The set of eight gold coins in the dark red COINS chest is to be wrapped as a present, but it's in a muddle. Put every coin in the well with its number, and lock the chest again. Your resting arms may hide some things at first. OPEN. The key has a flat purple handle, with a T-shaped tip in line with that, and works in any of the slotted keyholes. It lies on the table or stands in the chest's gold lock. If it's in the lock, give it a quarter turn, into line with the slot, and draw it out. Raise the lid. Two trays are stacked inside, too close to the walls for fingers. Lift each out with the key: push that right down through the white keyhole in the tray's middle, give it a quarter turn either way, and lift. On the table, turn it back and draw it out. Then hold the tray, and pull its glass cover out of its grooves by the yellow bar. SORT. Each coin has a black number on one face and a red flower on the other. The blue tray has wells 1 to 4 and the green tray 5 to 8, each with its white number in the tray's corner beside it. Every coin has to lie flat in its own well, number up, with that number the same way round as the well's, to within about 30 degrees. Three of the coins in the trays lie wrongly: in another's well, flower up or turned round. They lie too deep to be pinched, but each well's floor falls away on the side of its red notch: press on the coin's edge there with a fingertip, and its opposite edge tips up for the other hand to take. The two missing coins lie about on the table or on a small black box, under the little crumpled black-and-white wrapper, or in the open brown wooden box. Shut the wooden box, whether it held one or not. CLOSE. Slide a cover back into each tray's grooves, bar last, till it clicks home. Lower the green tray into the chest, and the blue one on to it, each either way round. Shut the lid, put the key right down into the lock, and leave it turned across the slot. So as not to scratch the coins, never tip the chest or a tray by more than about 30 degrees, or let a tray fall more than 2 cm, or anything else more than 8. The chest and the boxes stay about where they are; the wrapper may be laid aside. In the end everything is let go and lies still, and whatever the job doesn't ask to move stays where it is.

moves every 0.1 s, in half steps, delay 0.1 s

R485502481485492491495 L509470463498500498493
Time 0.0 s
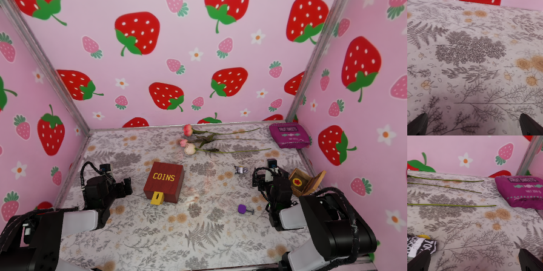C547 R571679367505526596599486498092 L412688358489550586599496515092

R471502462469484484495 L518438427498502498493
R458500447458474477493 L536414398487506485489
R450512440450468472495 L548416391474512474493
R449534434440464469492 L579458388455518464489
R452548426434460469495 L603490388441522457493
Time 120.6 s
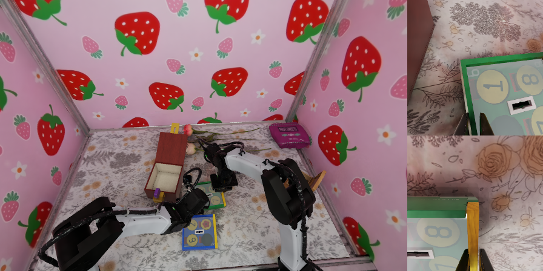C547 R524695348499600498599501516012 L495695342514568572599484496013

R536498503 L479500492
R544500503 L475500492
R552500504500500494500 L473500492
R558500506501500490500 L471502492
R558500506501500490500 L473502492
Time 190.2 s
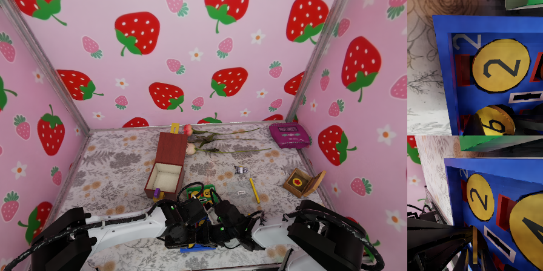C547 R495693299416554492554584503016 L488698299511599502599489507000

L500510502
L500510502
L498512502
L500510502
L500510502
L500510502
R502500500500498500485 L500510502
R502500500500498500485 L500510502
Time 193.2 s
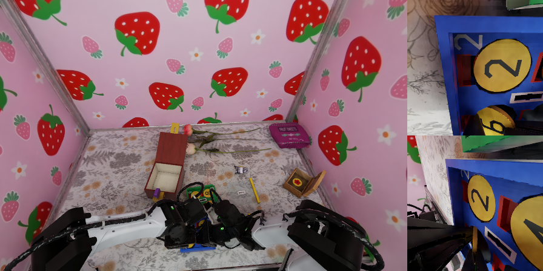C547 R495693299416554490554584503004 L488698298510600501599490507000

R502486502 L504418502
R504480504 L474414500
R506476506 L438422493
R514460507 L436446491
R521446512502508496498 L453470488
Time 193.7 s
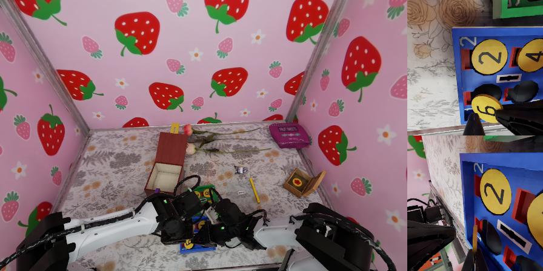C547 R495687297415551487551586504004 L483686300513599503599487508000

R552446530497522484498 L477488488498504506500
R581462544490534469498 L485492491
R614498555482552452498 L493494514502500504500
R634528554474562442498 L497494534
R648548553471572440498 L506494555506498502500
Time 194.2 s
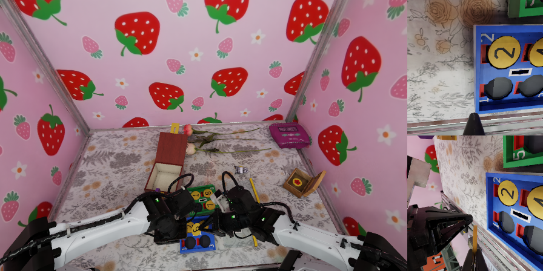C547 R509675307419559504558581489004 L482686301510599502599490508000

R652550554473578440498 L513490567510496501500
R654542554476582446498 L517486571512498501500
R654534556482584450498 L518486574514498501500
R656530558487588457498 L518488578514498501500
R654526558491590461498 L518490576514498501500
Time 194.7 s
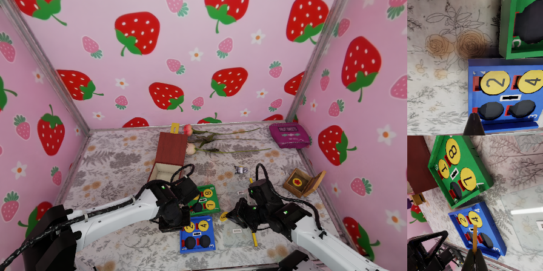C547 R531678318439575527561565455004 L484687311509600504599491510000

R654522558496590468498 L518488578514498499500
R654518558500590474498 L518488580516498499500
R654516558506590478498 L518486580516498499500
R652520556509590483498 L518486580516496499500
R650524554515588489498 L518486580516496499500
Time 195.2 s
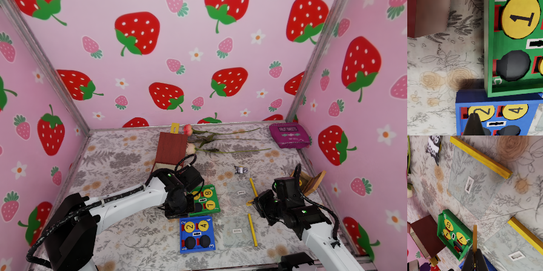C547 R559678331470578555532563429004 L487687324508599509599490512000

R650524558523588494498 L518488582516496501500
R625552550530586498498 L518488582516496501500
R595578541538584501498 L516488581516496501500
R562576529530562500498 L514488579516496501500
R548544530526546496498 L512486579516496501500
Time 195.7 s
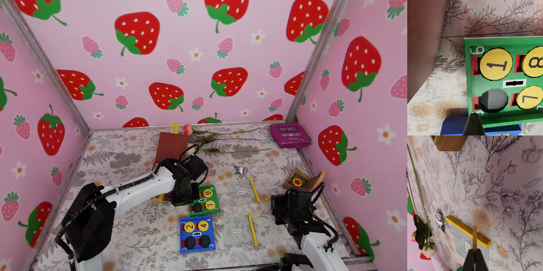C547 R574694335492572569502569428004 L490688336508599514598490514000

R541496537527532494498 L510486559512498501500
R534490525519524491498 L503486538510500501500
R531494508511520491498 L500486520508500501500
R530498502507518490498 L499486516508500501500
R528504498503518492498 L499486516508500501500
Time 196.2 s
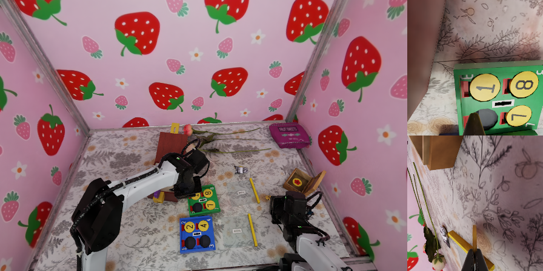C547 R575693340497565576497576435004 L492688341508598516598490514000

R526506496501518492498 L499486516508500501500
R524506496499516492498 L501486516506498500500
R520504498501512492498 L501486514
R516502497500508494498 L501490510
R510502499500506496498
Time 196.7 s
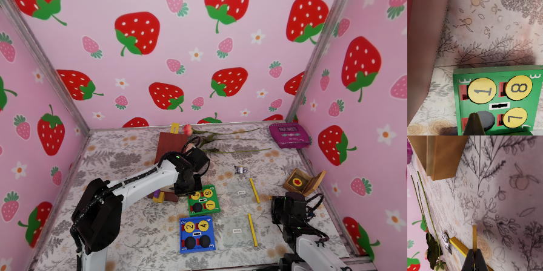C547 R578694339503565576495576435004 L492686343508598520598489514000

R506500500
hold
hold
hold
hold
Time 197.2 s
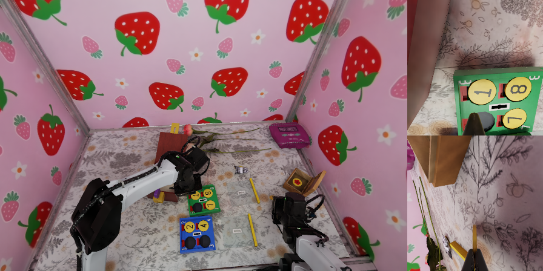C547 R579694339505564576494577436004 L492686343508598520598489514000

R498500498498498500516
R498500500498498500516
R498500498498498500512
hold
R497498490
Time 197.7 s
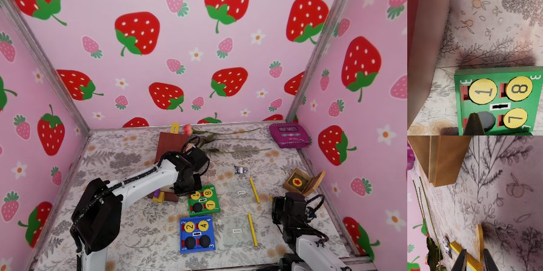C547 R579694339505564576494577436018 L491686343507598519598490514000

R495494482
R496492474
R496500468
R496504470490498501506
R496506474488498501506
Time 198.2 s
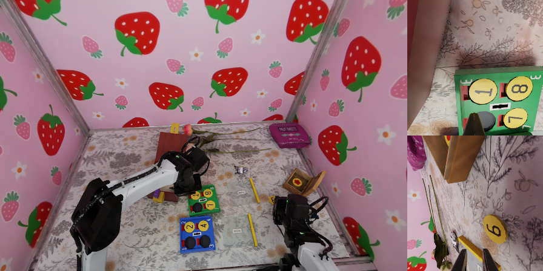C547 R579689337505560579495580440022 L491686343507598519598490514000

R495502482471488492510
R497492488455478481507
R498486502442464471510
R498494502432454469506
R498516496424446468510
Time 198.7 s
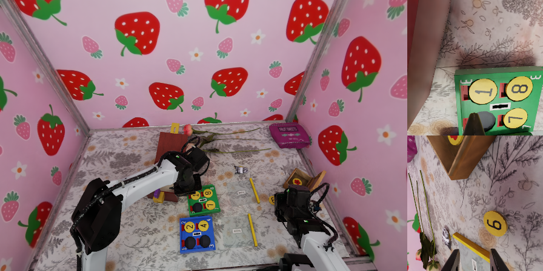C547 R579686340504579561514560421037 L491686343507598519598490515000

R497526490422440472507
R497528484421436478510
R497526482423434482506
R498524480421432490509
R498524474420430494506
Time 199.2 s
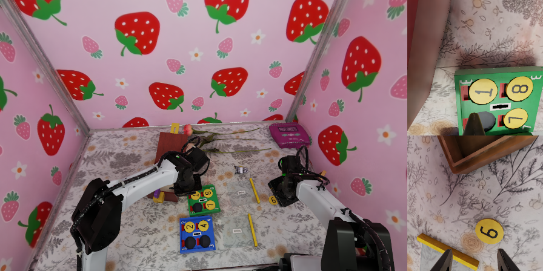C547 R579690345501598521551518416052 L491686343507598519598490515000

R499516466438450499500
R497510456458468501500
R498504448472484502500
R497502456480492502500
R498500468484496503500
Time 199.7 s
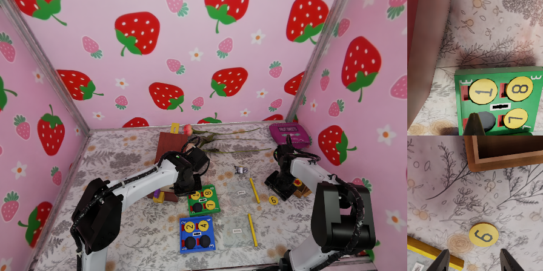C547 R578692344500600506564504424054 L491686343507598519598490515000

R500500472486498503500
R500500476488500503500
R499500484492500501500
R499500492
hold
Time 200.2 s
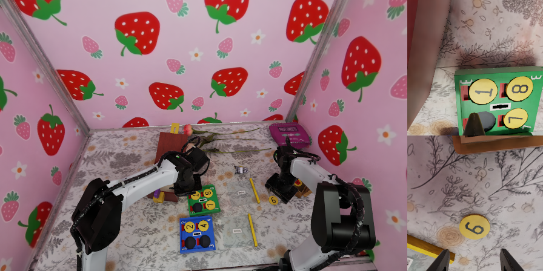C547 R578692340499600500566500425054 L491686343507598519598490515000

hold
hold
hold
R468484504499490512500 L500502500
R435466507498480522500 L500506500
R395468510497462538491 L500510500
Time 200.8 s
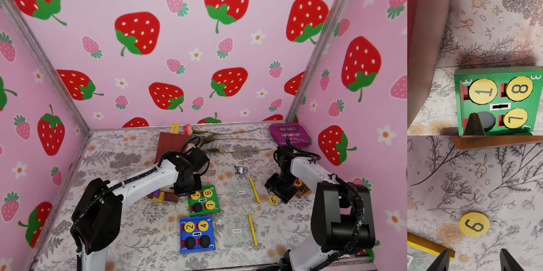C547 R576689341495600500567503426054 L492686343507598519598490515000

R365482506496450548491 L500514500
R352498497496442556489 L500516500
R348500494499440562494 L500518500
R345494502509442565491 L500520500
R343490510515442567493 L500520500
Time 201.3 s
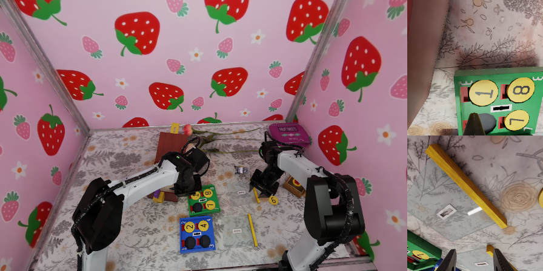C547 R551688342467594491583525451037 L492688343507598519598490515000

R340488516523444570490 L500520500
R338488518526446574494 L500520500
R338484518532450577491 L500520500
R338482520536452577494 L500520500
R340484520540454579490 L500520500
